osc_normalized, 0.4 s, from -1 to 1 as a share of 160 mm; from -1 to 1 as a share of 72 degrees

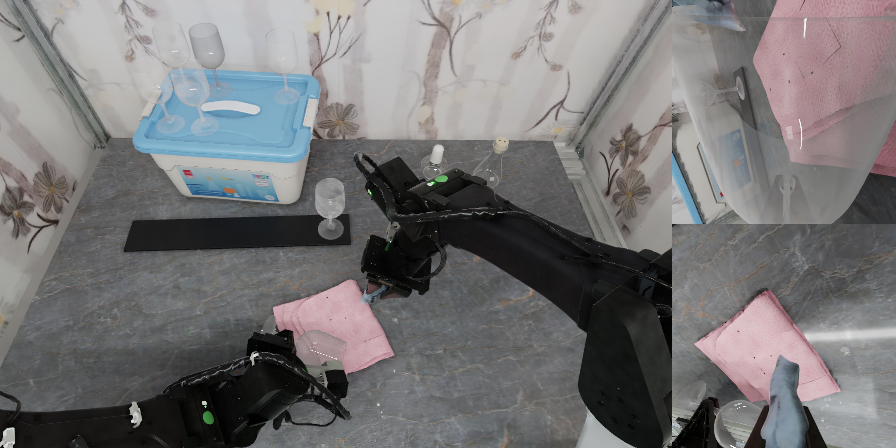R 300 -60 99, -4 30 -95, -23 -93 -28, 21. L 231 88 60, 79 -19 -58, -56 15 -81, 7. Camera -6 -2 712, 58 2 -81, 2 -100 -1

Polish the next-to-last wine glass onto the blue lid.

[0.039, 0.022, -0.159, -0.022, 0.043, -0.002, 1.00, 0.008, 0.002, -0.207, 0.093, 0.039, 0.003, 1.00]
